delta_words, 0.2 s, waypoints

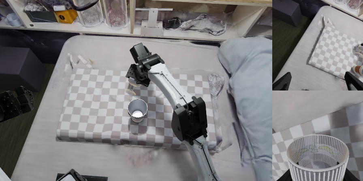R 0 750 437, -24 93 27, 89 33 -33, 68. L -349 459 193, -12 78 61, 93 -11 34, 94. Camera 816, 0 90 44, 100 0 0

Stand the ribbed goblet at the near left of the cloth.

R left 69 up 76 away 1 tipaway 17 ccw 11 tipleft 7 close 19 L right 0 tipaway 0 open 1
